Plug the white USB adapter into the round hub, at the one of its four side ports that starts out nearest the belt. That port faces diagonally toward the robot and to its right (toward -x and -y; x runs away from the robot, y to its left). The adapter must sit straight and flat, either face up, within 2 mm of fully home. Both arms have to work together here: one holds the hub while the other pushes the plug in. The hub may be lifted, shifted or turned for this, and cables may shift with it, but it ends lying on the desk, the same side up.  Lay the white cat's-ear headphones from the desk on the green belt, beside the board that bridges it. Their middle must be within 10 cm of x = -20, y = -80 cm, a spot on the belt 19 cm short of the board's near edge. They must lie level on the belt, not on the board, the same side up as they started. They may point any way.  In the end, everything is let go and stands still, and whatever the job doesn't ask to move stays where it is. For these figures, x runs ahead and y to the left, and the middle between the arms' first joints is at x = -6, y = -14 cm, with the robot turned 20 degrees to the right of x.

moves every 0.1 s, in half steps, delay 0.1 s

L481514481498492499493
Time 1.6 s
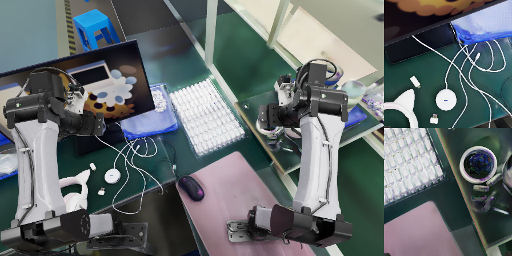C555 R560634348498588548600503498092 L412636342498591542600500506092

L462528462496486499493
L447536444496480499500
L460516457502486501500
L465510459506488500500
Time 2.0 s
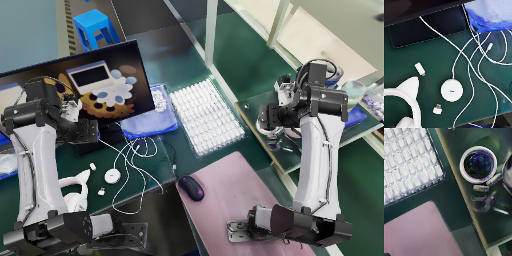C555 R560634348498588548600503498092 L406642336495593536599499516086

L463516460506488500500
L452530448503484499500
L466518463504490499500
L467516466504492499500
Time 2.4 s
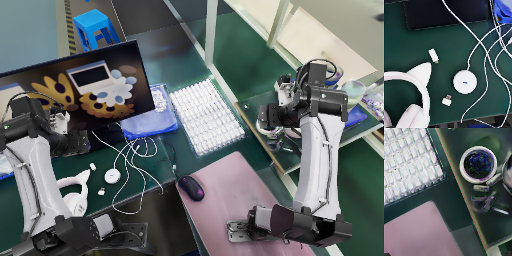C555 R560634348498588548600503498092 L398647328492594533596499527086

L464518462504492499500
L453528450503486499500
L468518464504492499500
L469518466504494499500
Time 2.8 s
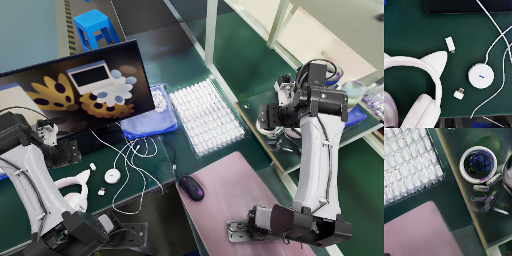C555 R560634348498588548600503498092 L392651322490595531594499535086

L466520463504492499500
L455528451503486499500
L469520466504492501500
L469520468504494501500
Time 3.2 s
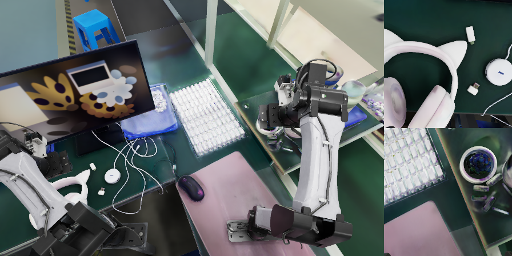C555 R560634348498588548600503498092 L384657313488596527589498546086

L463522466504492501500
L451530452502486501500
L463524466502492501500
L462528470503492499500
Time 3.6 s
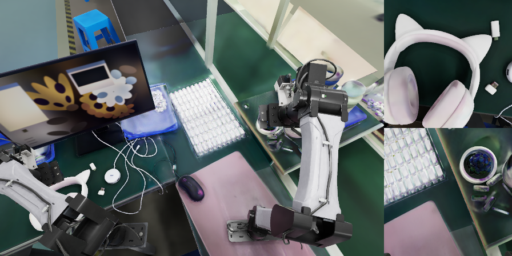C555 R560634348498588548600503498092 L377661305485596524584499554086

L457534466501490498500
L451540458501486496500
L460532468501490496500
L467526474503494499500
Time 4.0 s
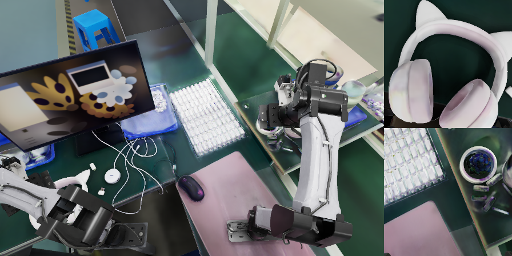C555 R560634348498588548600503498092 L370667298485597521579499561086

L469520479502494501500
L474522478503494499500
L477520482501494498500
L482518485
